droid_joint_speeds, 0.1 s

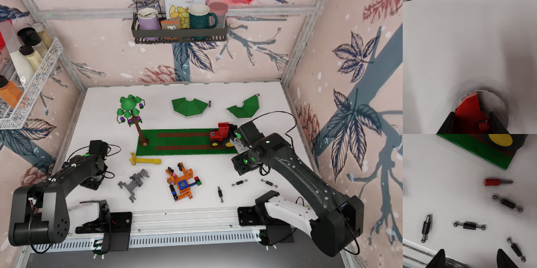R joints 27 54 46 -66 1 2, 163 -223 133, 23 12 -97, 42 -91 -1, 53. L joints 1 66 24 -38 -28 -73, 168 385 32, 13 48 -87, 97 -24 1, 35. Camera -193 -48 893, 55 -3 -83, -4 -100 0

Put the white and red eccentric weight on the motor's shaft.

[0.00, 0.00, 0.00, 0.00, 0.00, 0.00, 0.44, -0.09, -0.65, 0.88, -1.29, 0.22, 0.64, 0.74]
